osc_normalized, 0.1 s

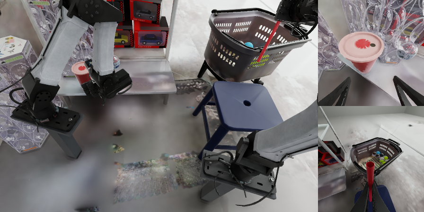R 426 -336 479, 89 3 -46, 3 -100 0, 9. L 276 310 98, 55 71 -45, 81 -58 7, 94. Camera -229 -88 690, 61 10 -78, 27 -96 9

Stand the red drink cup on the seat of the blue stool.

[0.000, 0.000, 0.000, 0.000, 0.000, 0.000, 1.00, 0.005, 0.016, -0.009, 0.000, 0.000, 0.000, -1.00]
